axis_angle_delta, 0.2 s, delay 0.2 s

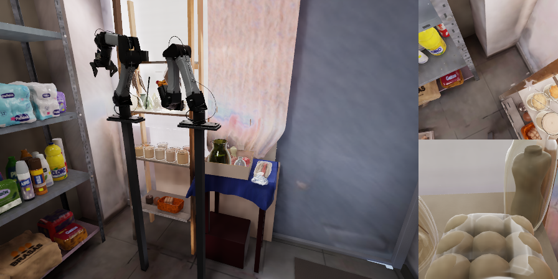R 277 25 56, 98 5 -21, 4 -100 -6, 61. L 95 448 248, 25 55 -80, 91 -41 0, 92. Camera -947 -620 260, 90 32 -31, 33 -94 0

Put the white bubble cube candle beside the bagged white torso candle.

right position: 4.3 -0.2 -2.1; rotation: -0.69 -0.71 -0.17 7.5; gripper: 5.6
left position: 0.0 0.0 0.0; rotation: -0.94 0.31 -0.15 0.1
